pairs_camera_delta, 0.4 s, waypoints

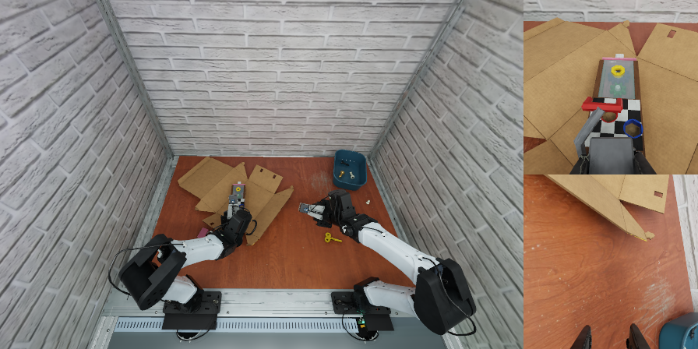R 218 144 877, -34 -5 94, 23 -97 3, 29. L -112 152 899, -11 -41 91, 99 -5 10, 30. Camera 901, 1 -63 -78

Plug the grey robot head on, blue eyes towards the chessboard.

R: position x=-41 y=+8 z=+21 rotation rx=+9.7 ry=-7.7 rz=-20.0 grip=+1 | L: position x=+3 y=-8 z=-4 rotation rx=+2.0 ry=+0.9 rz=-0.7 grip=-5
